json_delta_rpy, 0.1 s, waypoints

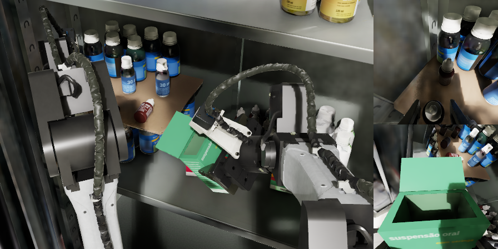R 299 101 175, 34 77 -54, 91 -14 38, 78. L 409 463 161, 78 45 -43, 50 -86 1, 40. Camera -271 -94 709, 72 32 -62, 40 -92 0

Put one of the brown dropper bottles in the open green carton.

{"right": {"position": {"x": 0.0, "y": 1.0, "z": -0.4}, "rotation": {"roll": 0.1, "pitch": 0.2, "yaw": -0.2}, "grip": 0.76}, "left": {"position": {"x": -0.2, "y": 1.1, "z": 2.8}, "rotation": {"roll": 0.5, "pitch": -0.7, "yaw": 0.4}, "grip": 0.41}}
